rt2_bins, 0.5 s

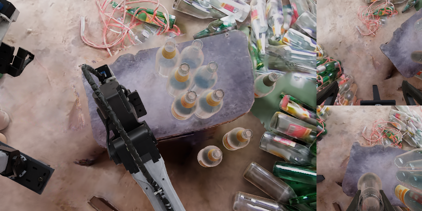R 295 86 250, 43 45 -79, 77 -64 6, 28. L 278 350 314, 45 -1 -89, -2 -100 0, 93. Camera 168 -89 1078, 18 9 -98, 45 -90 0

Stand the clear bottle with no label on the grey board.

0 129 128 112 128 127 128 255 128 128 128 128 128 128 0
